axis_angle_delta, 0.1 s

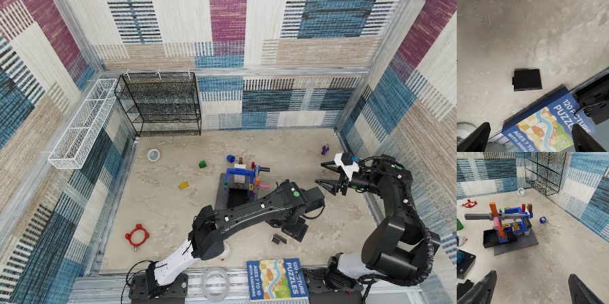R 299 -282 251, 49 83 -28, 86 -51 0, 73. L 143 -145 130, -3 -10 -99, -59 -80 10, 82. Camera -112 48 915, 62 0 -79, -3 -100 -2

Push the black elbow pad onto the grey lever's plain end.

right position: 0.0 0.0 0.0; rotation: 0.16 0.33 -0.93 0.1; gripper: 7.3
left position: 0.0 0.1 -1.9; rotation: 0.85 -0.47 0.22 4.2; gripper: 8.2
